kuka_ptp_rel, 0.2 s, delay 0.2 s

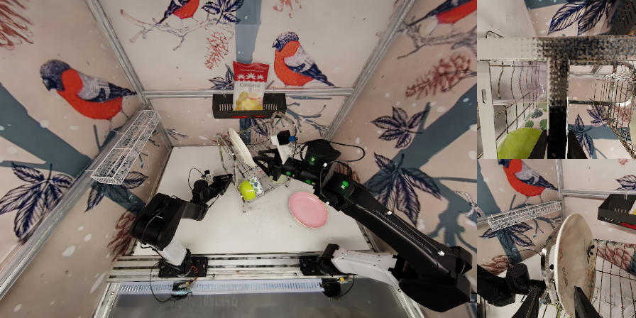R joints 41 70 76 -14 -14 5, 279 -10 417, 56 82 -15, 81 -57 -13, 32. L joints -18 98 26 66 27 -87, 372 108 146, 71 -70 -10, 6 -8 100, 19. Camera -48 62 797, 64 0 -77, -1 -100 -1

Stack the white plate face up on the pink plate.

R: PTP_REL {A1 0.71, A2 1.60, A3 0.83, A4 0.75, A5 1.18, A6 -0.19}
R: GRIP(33.5)
L: GRIP(5.3)
